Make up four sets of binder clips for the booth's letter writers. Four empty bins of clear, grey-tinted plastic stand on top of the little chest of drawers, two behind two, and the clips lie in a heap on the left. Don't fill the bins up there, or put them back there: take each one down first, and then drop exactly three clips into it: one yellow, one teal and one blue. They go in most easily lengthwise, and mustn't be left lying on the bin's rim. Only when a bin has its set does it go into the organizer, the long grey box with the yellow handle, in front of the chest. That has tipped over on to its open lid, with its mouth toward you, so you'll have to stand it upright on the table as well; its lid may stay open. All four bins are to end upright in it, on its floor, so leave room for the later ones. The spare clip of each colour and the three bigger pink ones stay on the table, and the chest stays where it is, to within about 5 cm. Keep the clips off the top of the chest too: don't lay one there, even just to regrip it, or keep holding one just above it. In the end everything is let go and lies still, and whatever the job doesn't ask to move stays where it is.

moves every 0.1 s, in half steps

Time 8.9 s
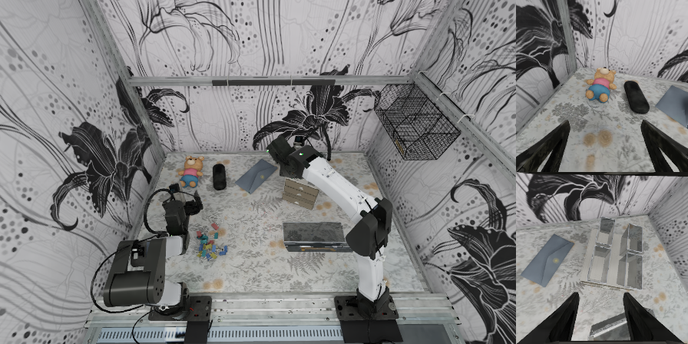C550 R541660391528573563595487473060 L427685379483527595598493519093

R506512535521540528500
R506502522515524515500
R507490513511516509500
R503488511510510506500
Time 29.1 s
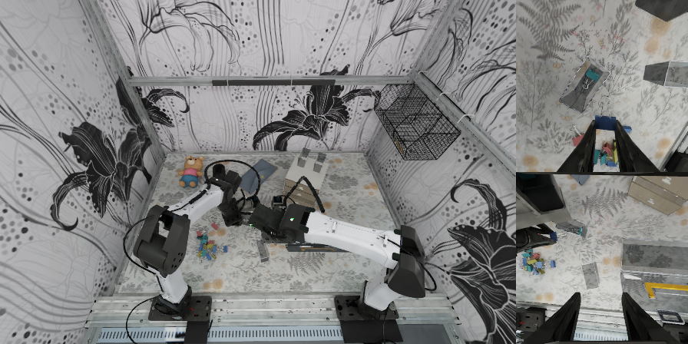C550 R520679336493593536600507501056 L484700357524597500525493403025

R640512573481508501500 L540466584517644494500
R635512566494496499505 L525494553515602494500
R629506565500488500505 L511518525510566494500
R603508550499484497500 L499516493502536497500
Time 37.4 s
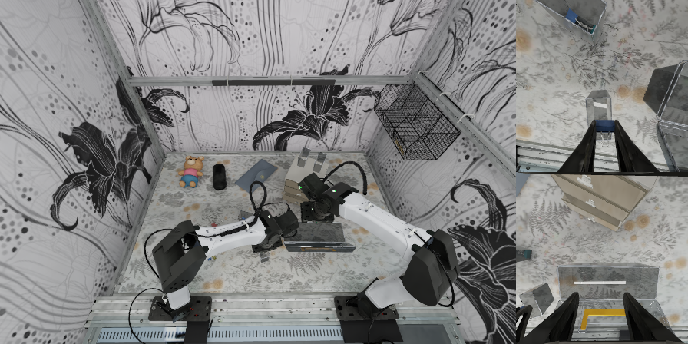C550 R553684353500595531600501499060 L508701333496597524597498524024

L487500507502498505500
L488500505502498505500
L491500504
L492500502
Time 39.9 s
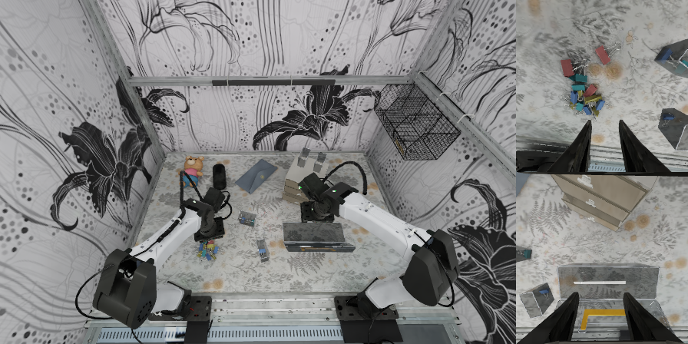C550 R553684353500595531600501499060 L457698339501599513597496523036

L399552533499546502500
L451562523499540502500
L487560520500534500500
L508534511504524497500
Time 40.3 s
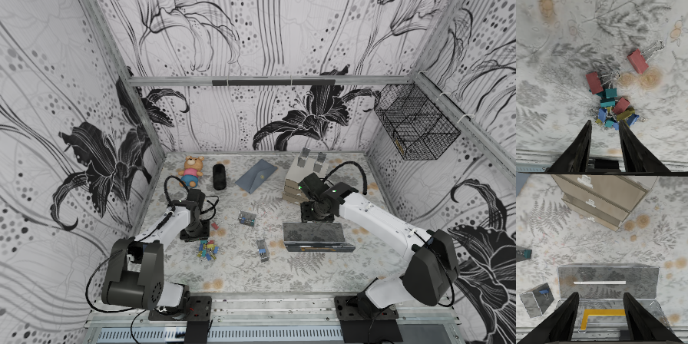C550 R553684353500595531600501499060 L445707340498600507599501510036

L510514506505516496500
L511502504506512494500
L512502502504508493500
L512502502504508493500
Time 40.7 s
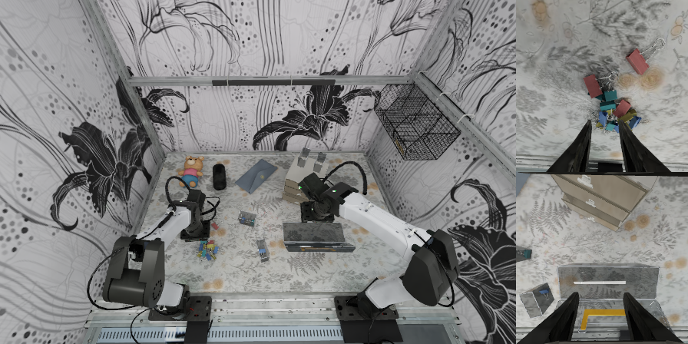C550 R553684353500595531600501499060 L445708341498600507600501507036

L512502502504506493500
L512502502504506493500
L512502502504506493500
L511500501503504495500
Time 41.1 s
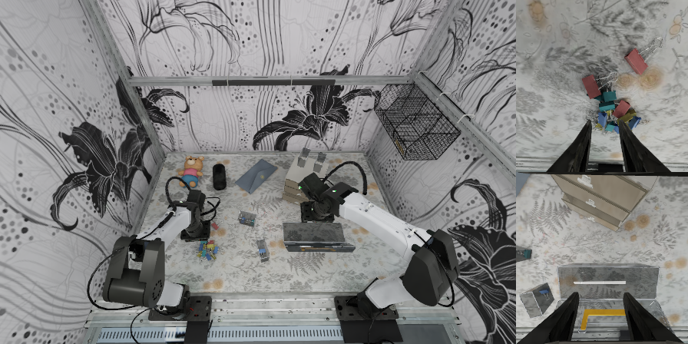C550 R553684353500595531600501499060 L446708341499600508600500506036

L508498502505504496500
L505498503
L503498502
hold
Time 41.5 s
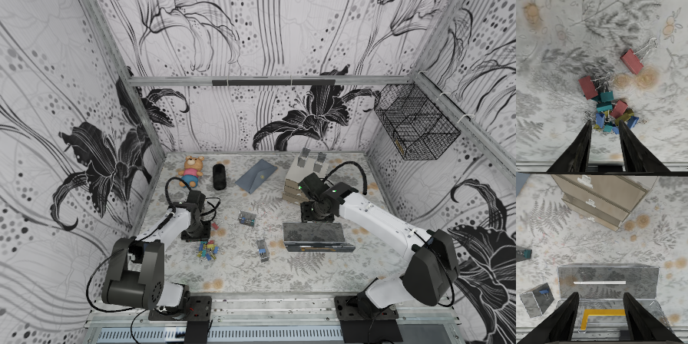C550 R553684353500595531600501499060 L447708341501600509600498504036

hold
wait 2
L499512502495500502500
L500528504492500502500
L497542505487500502500
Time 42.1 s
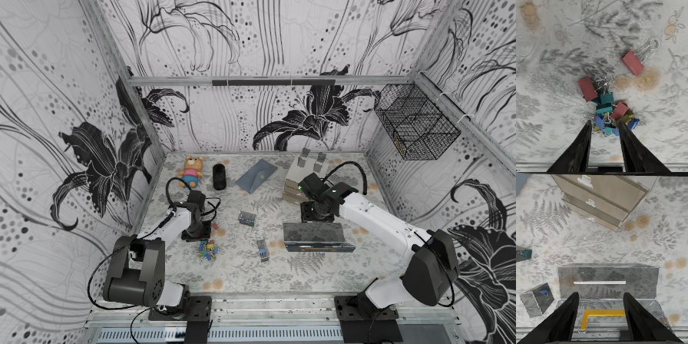C550 R553684353500595531600501499060 L447710341501600508600499505036

L497550505485500503500
L496542503487500502500
L497534501490500501500
L497520501495500502500
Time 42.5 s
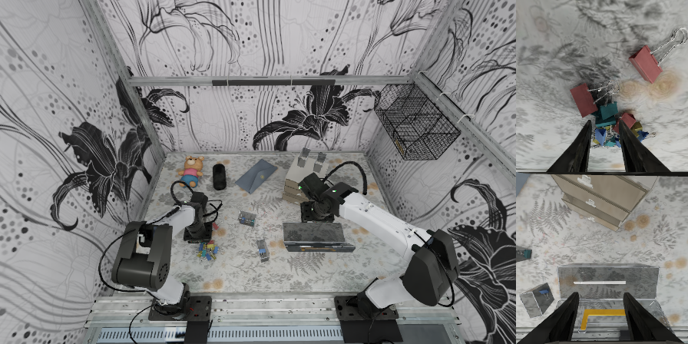C550 R553684353500595531600501499060 L446716342500600502600499504036

L499512497
L500508496
L498508495495500502500
L497508494495500502500
L497508494495500502500
L498508495495500502500
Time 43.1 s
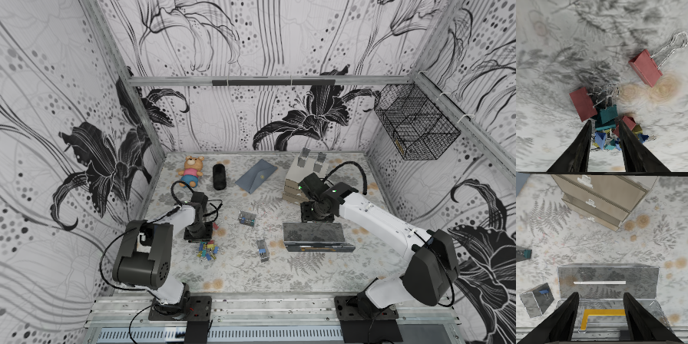C550 R553684353500595531600501499060 L446716342500600502600499504036

L498508495
L497504489493500501482
L498500483492498502482
L498466483493500501491
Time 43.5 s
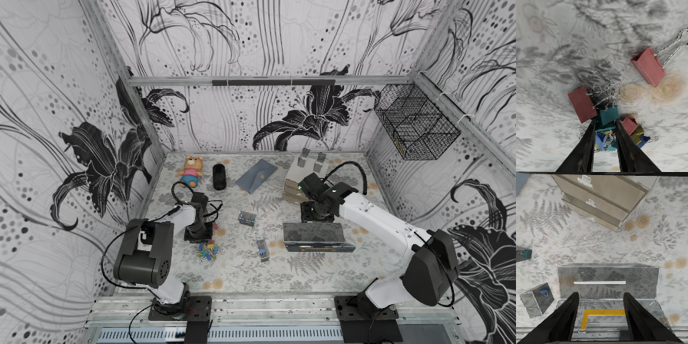C550 R553684353500595531600501499060 L446717342500600501600500504026

L500432484495500502493
L515384481501498503493
L534348484509498505493
L564348488518496505490
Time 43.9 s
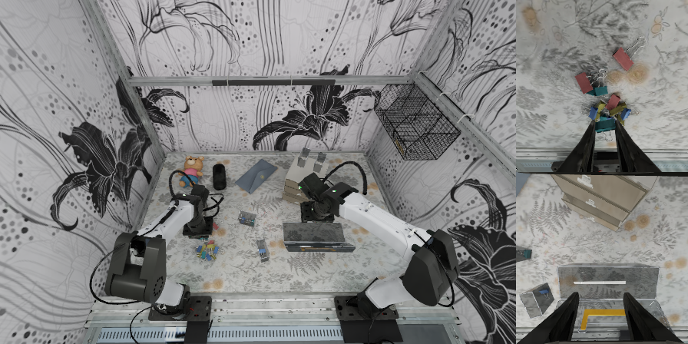C550 R553684353500595531600501499060 L451701341500600505600500502026

L584364489521492507490
L612414489521488507490
L629450494522482505490
L644476496526478503490
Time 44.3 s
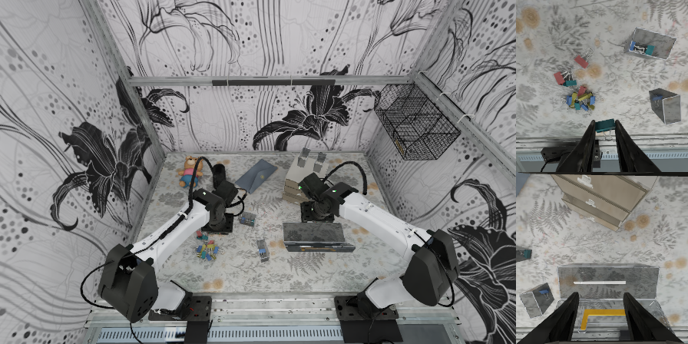C550 R553684353500595531600501499060 L469688340500599515600501496026

L653488500528474499490
L659504502529472493490
L666512505530472487490
L630538501523474488490
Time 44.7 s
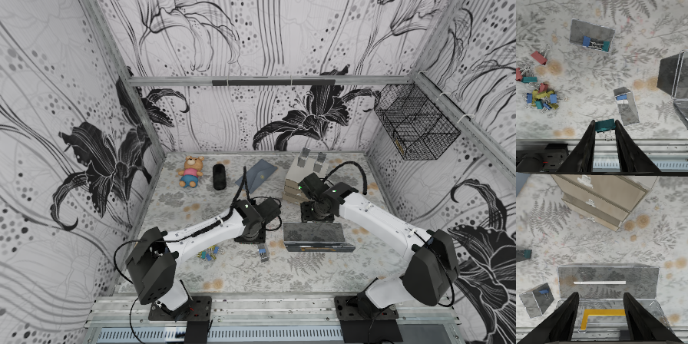C550 R553684353500595531600501499060 L495691334498598522600503497026

L597558499515476490490
L547550501508480493490
L514540503505482496490
L497518505505486498490
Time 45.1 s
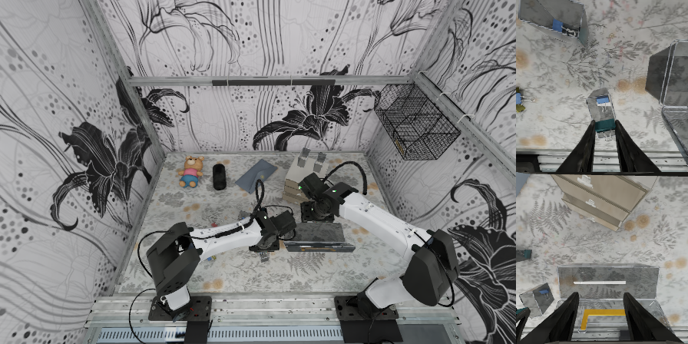C550 R553684353500595531600501499060 L507701332499597524600500503026

L493506505504490500490
L496500507504492500490
L496498507503494502490
L496498507503494502490
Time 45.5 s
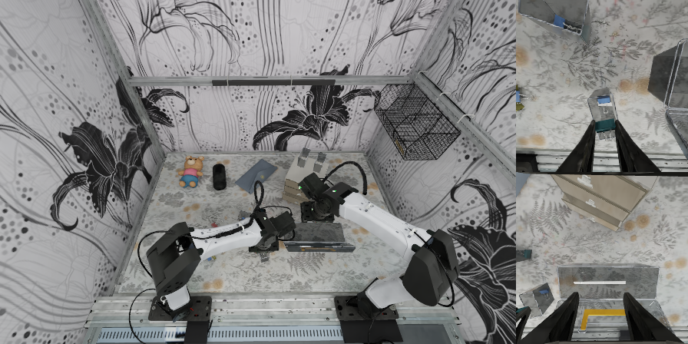C550 R553684353500595531600501499060 L507701331499597523600500505026

L496498507503494502490
L499498506504496500490
L499498506504496500490
L499498506
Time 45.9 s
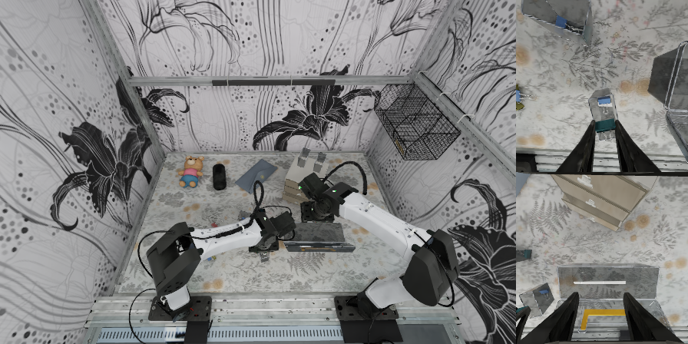C550 R553684353500595531600501499060 L506701332498597524600500507026

L498498503
hold
hold
hold
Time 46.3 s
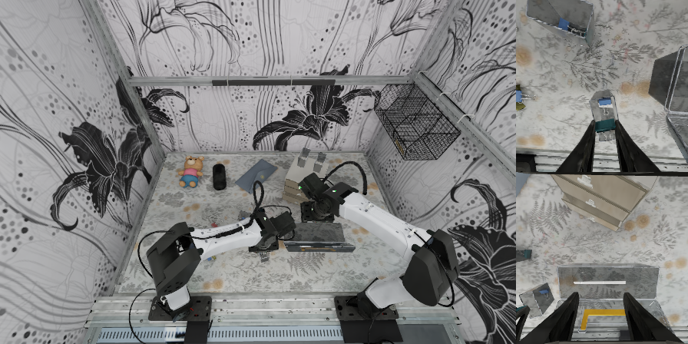C550 R553684353500595531600501499060 L506701332498597525600500507026

hold
L500500500500500500514
L499498497498500499511
L472474484494514494508
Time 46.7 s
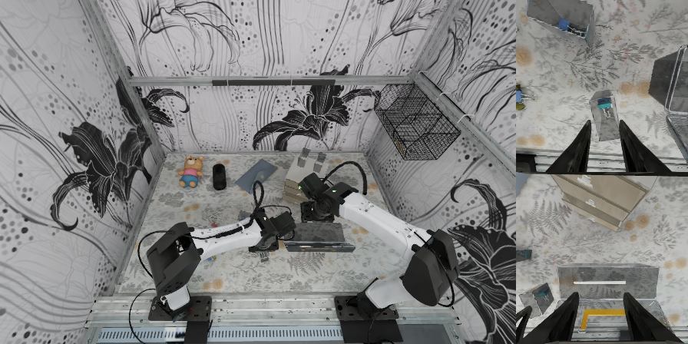C550 R553684353500595531600501499060 L506701332498597525600500507037

L443448471492526489500
L391454458489552487500
L358468451486574488500
L336498453489592499500
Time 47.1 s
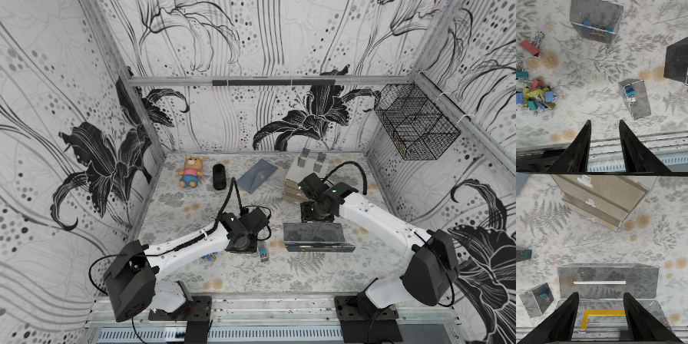C550 R553684353500595531600501499060 L487695328507597522599495489037

L338514458493604505500
L362530481500598512500
L385542500507592513500
L437554506502570513500
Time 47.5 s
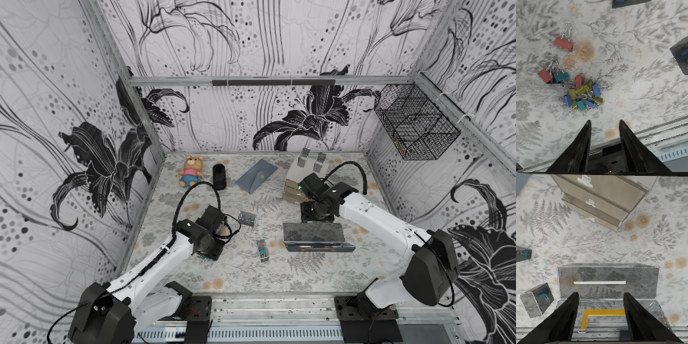C550 R553684353500595531600501499060 L460701326505598518591503458037

L476560510500552509500
L505538507499536502500
L510518503501522498500
L511500504503514495500
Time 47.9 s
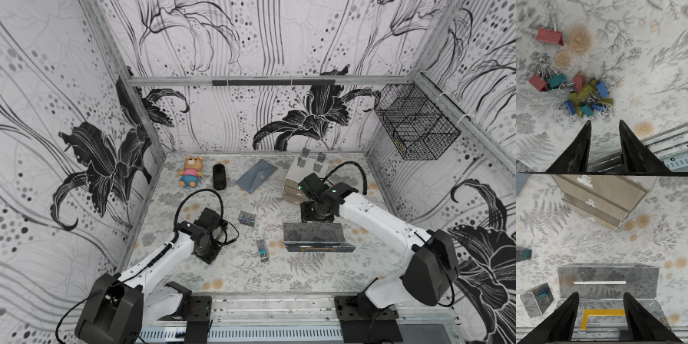C550 R553684353500595531600501499060 L457707326503599514583505444037

L511498501503510495500
L512498500501508494500
L510498499501506494500
L510498499501506494500
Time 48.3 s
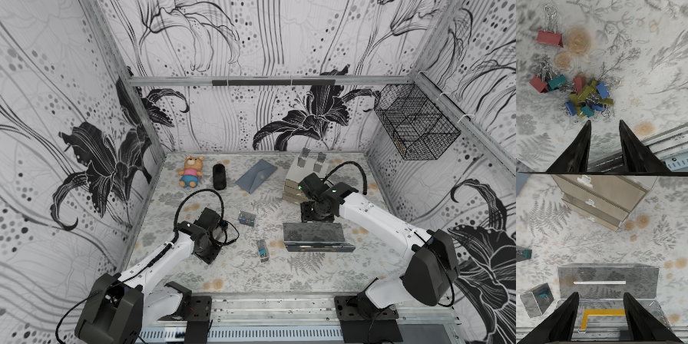C550 R553684353500595531600501499060 L457707326503599514582506443037

L512498500501506494500
L509498500501506494500
L507498499501504494500
L505498498
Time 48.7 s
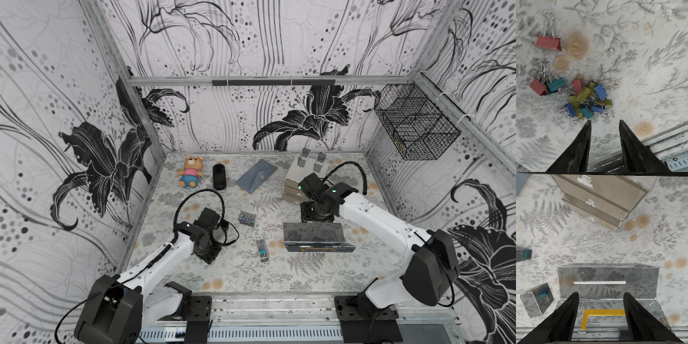C550 R553684353500595531600501499060 L458707326505599515581505441037

L504500497
hold
hold
hold
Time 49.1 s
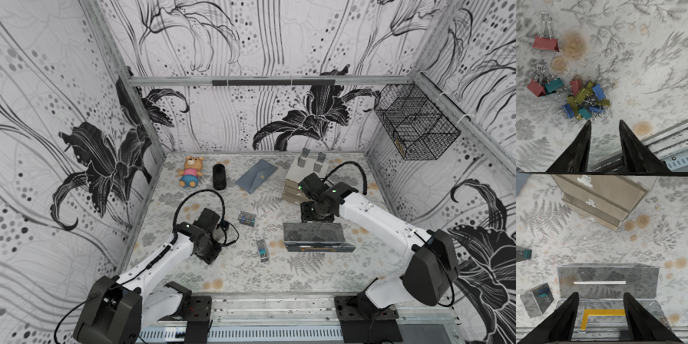C550 R553684353500595531600501499060 L459707326506599515581504441037

hold
L496502500500520504500
L494504499500540509500
L495528504491536511500
L495552509483524511500
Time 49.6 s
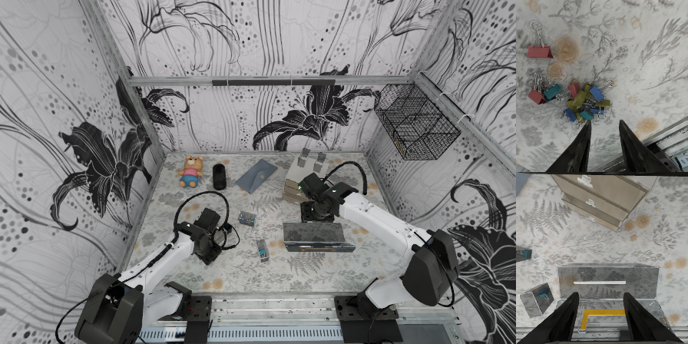C550 R553684353500595531600501499060 L459709326505599512571505430037

L495560509480510512500
L496554507483504509500
L496536507490502506500
L495530504491500504500
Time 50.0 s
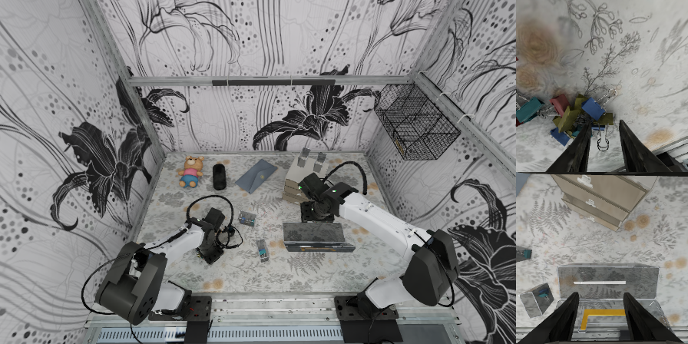C550 R553684353500595531600501499060 L458717326501600502569501427037

L494518499493500505500
L491514491493500505500
L490514492494500503500
L490514492494500503500
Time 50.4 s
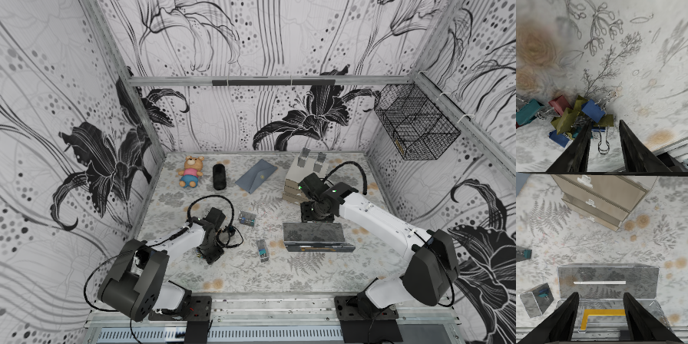C550 R553684353500595531600501499060 L458717327501600501569500427037

L490514492494498503500
L492514493494498503500
L492514493494498503500
L490514492494498503500
L490514485490498506481
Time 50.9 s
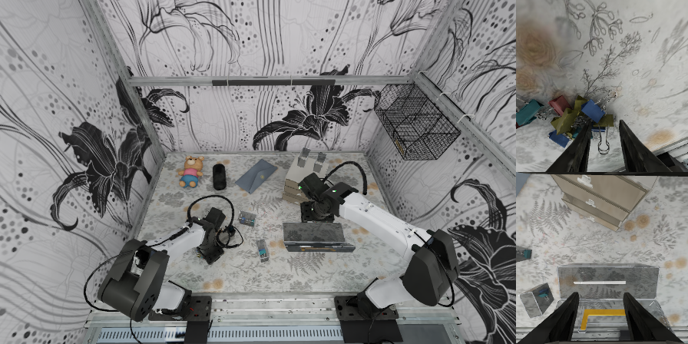C550 R553684353500595531600501499060 L458717327501600501568500427033

L487512479487498507481
L495478488492500502491
L505442498497502498495
L542422539500530488495
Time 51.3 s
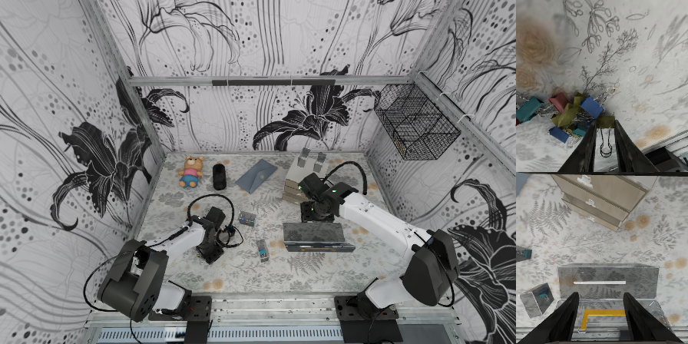C550 R553684353500595531600501499060 L458716326500600499568499427024

L581412581505558478495
L604426601505588471505
L610444598501606469500
L604452592499616470500
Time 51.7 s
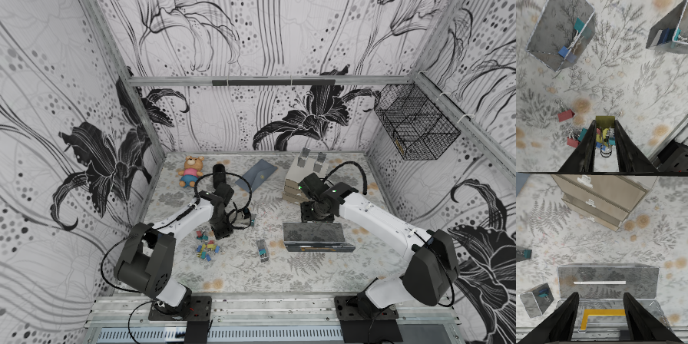C550 R553684353500595531600501499060 L474702346516599503534498406024

L602452593499618470500
L588464597502606476500
L575478592507592483500
L540510547503562495500
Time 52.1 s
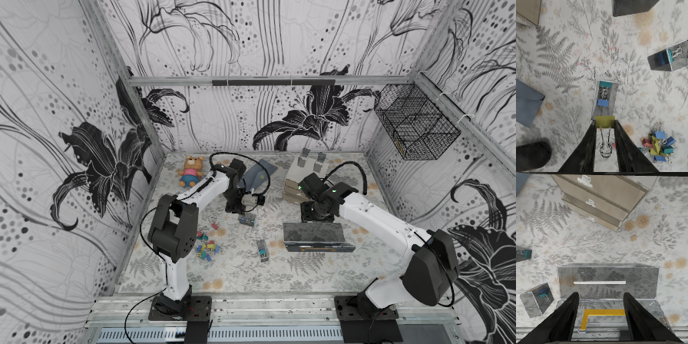C550 R553684353500595531600501499060 L488697366526596499485503401024

L512534511499538502500
L496532482493520505500
L495524481491510504500
L496518486492504502500
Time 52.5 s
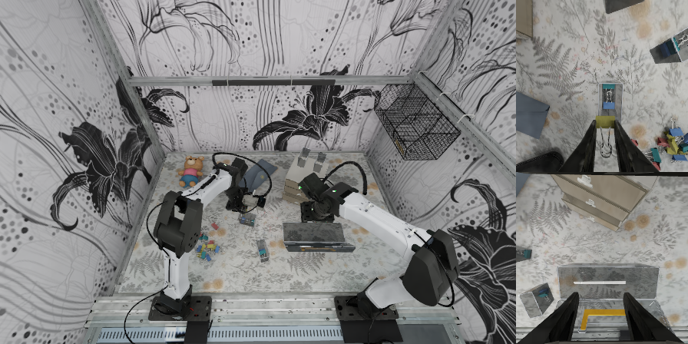C550 R553684353500595531600501499060 L489699367526597497474504404024

L498516487492502502500
L498516487492502502500
L499514490492502502500
L499514490492500502500
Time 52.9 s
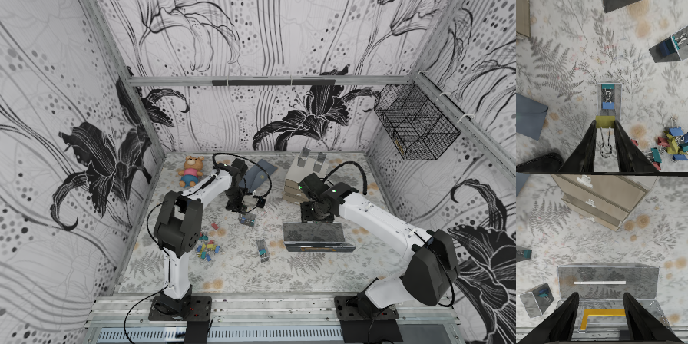C550 R553684353500595531600501499060 L489700367526597496473503404024

L499512490492500502500
L499508490495500502500
L499502493
L500500496
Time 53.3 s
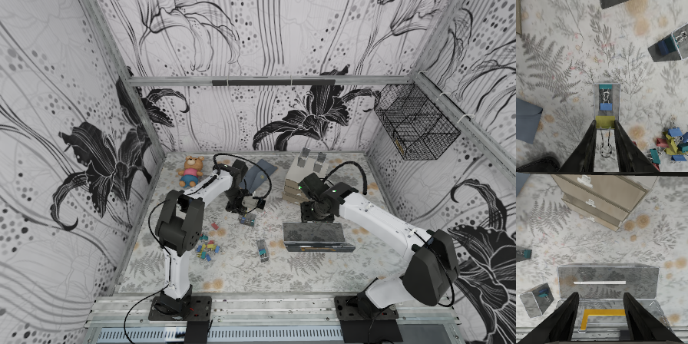C550 R553684353500595531600501499060 L488701366525597494473501404024

hold
hold
hold
hold
R500498500 L503498499500500500514
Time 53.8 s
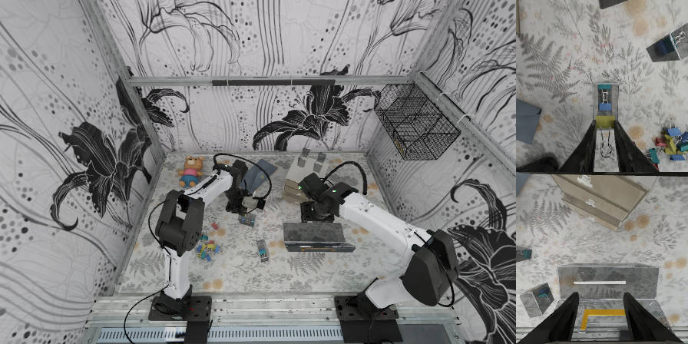C550 R553684353500595531600501499060 L488701366524597494473501404026

R501498498 L504496500500500500513
L488470500513478498508
L473442503524458495500
R499498502 L445442492532418495500
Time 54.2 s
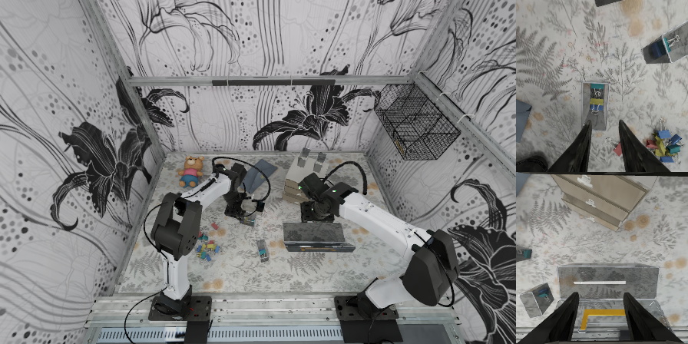C550 R553684353500595531600501499060 L486701361525597496482501402036

R495500504 L426442498541386496500
R447496517503482506500 L407466490537360500500
R399492529506462510500 L403484489533346502500
R346500534507432513500 L406490489530342503500
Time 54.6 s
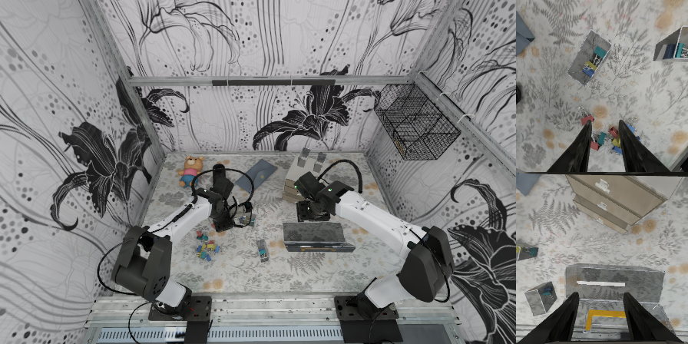C550 R547684354496595531600502508060 L472698351515597519541511409036

R315510532507408513500 L405490482531340506500
R310518525506390510500 L413486475532342504500
R313518520506380510500 L416486467532344504500
R318518518506376510500 L422494463528344499500
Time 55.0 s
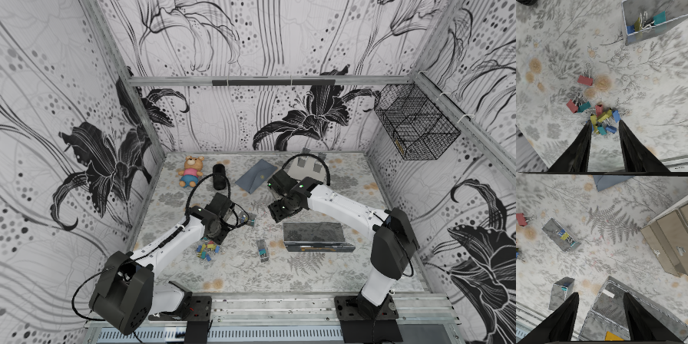C550 R523687358481595526587504549060 L463699343496596529585519451036

R324518516507376508500 L425502458525344496500
R329528524512384507500 L445522472522364494500
R337538526516392504500 L463538484518384492500
R392558518513422498500 L479542504517422494500
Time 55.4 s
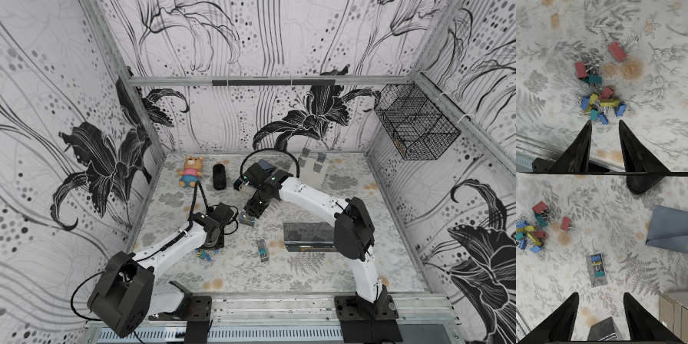C550 R495691365465592517544500590060 L455705334479595522597518517036

R440576510510450494500 L492542518515452494500
R482560495501474494500 L496520523515474497500
R490536494499484497500 L496502523516484500500
R489522496500490500500 L496492520513490501500
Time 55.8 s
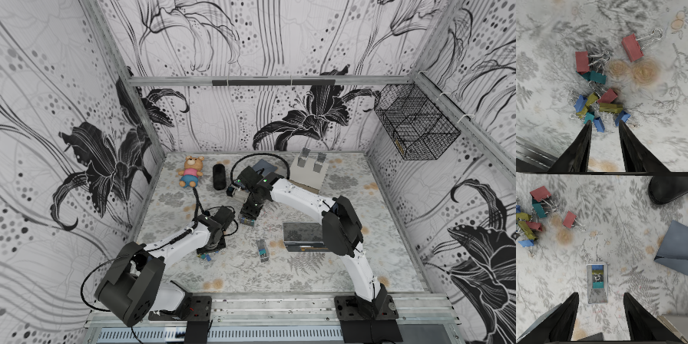C550 R492697366466593515531496595060 L455710334478595520594516530036

R489520496499492502500 L493492517512492502500
R489520496 L493492517512494502500
R489520496 L493492517511494504500
R490520494 L493490517511494504500
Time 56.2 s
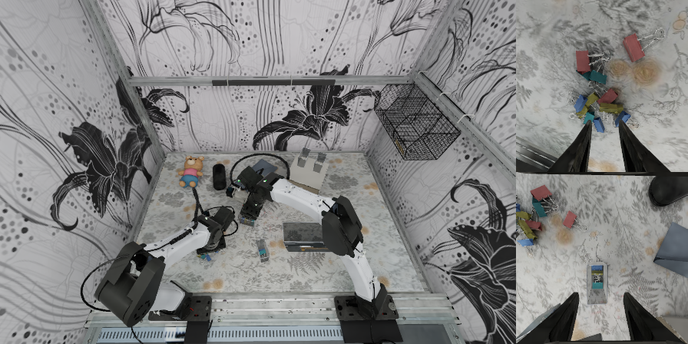C550 R491697366466593515529495595060 L455710334478595520594515531036

R490518494 L495490518511494504500
R492518493 L493490517511496504500
R494514494 L494492515510498503500
R496506495 L496492511506498501500
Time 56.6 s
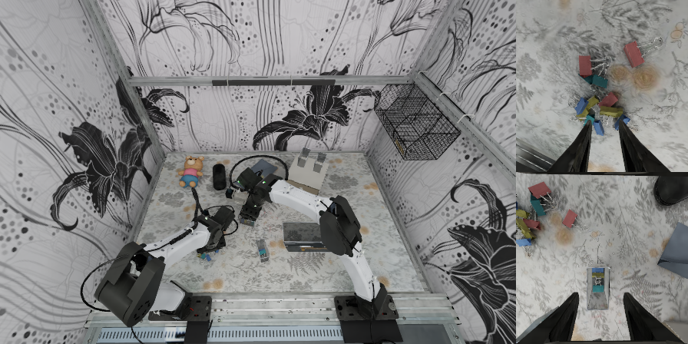C550 R491700366466593513528497596060 L454710335476594523593516533036

R496500495 L499494506
R498498499 L501496503
R500498500
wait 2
R501518503497504496500 L525500512513518468500
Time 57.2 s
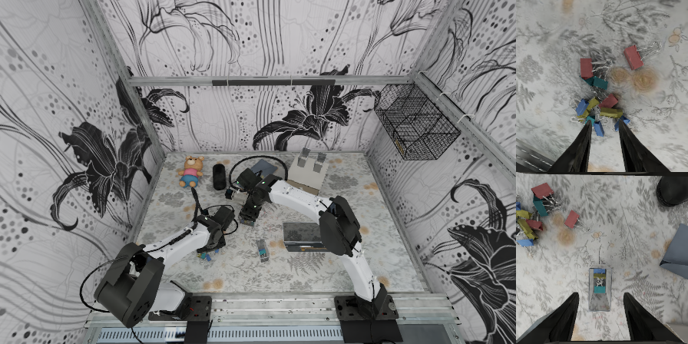C550 R490700365465593513528497596060 L454709336477594524593514534036

R503538504495506493500 L549502523525534438500
R503556504493504492500 L522506510517528457500
R500562504493504492500 L494510499503520490500
R499546506497504494500 L494512499497514505500
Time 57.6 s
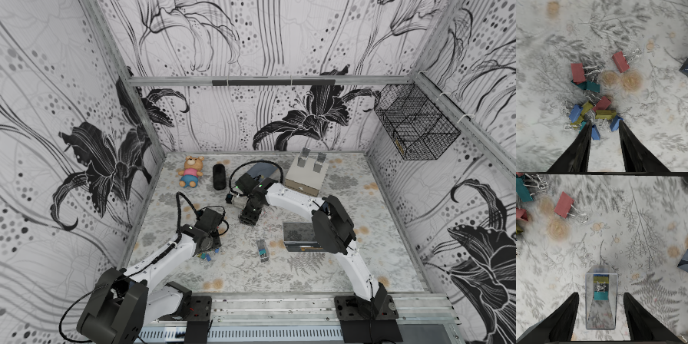C550 R491709365470595509528500596060 L454709337494594534596496528036

R499534506497504496500 L494514494494510506500
R499514506 L499512497495508504500
R499502506 L500512500496506503500
R499496506 L501534503491504504500
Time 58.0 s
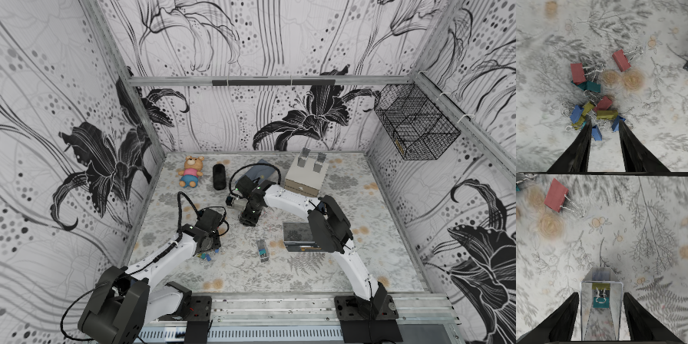C550 R491713365471595508528501596060 L454710337493594533597498526036

R500496504 L502552505485504506500
R501496503501504498492 L499560502483504506500
R503498504501504498492 L498552499485504506500
R500496504501504498487 L501530498492504502500
